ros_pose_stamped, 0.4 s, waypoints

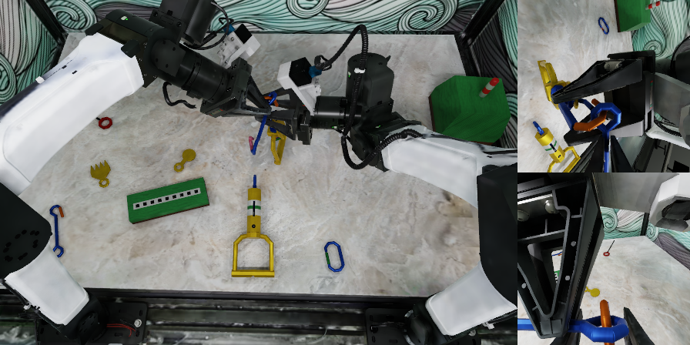R 361 -13 197, 18 97 -17, 98 -18 0, 37. L 336 -8 230, -2 -77 -64, -24 -61 75, 6. Camera -2 -18 698, 42 3 -91, 2 -100 -2
right_pose: {position: {x: 0.3614, y: -0.0132, z: 0.1973}, orientation: {x: -0.589, y: -0.490, z: -0.492, w: 0.413}}
right_gripper: {position: 0.0373}
left_pose: {position: {x: 0.3357, y: -0.0082, z: 0.2304}, orientation: {x: 0.897, y: -0.112, z: 0.042, w: 0.425}}
left_gripper: {position: 0.0057}

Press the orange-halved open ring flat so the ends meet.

right_gripper: {position: 0.0374}
left_pose: {position: {x: 0.3357, y: -0.0084, z: 0.2307}, orientation: {x: 0.897, y: -0.112, z: 0.042, w: 0.426}}
left_gripper: {position: 0.0000}
